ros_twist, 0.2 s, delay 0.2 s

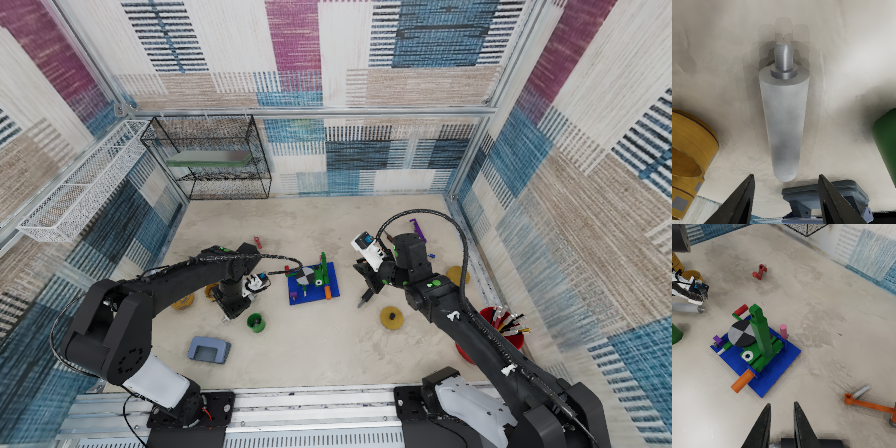R 299 -124 184, 54 64 -55, 76 -65 -1, 15. L 238 253 42, -10 28 -95, -72 -68 -13, 46. Camera -45 -60 794, 62 -1 -78, -3 -100 -1

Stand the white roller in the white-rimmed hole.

right_twist: {linear: {x: 0.000, y: 0.000, z: 0.000}, angular: {x: 0.00, y: 0.00, z: 0.00}}
right_gripper: {position: 0.016}
left_twist: {linear: {x: -0.009, y: 0.010, z: -0.025}, angular: {x: 0.03, y: 0.01, z: 0.00}}
left_gripper: {position: 0.046}
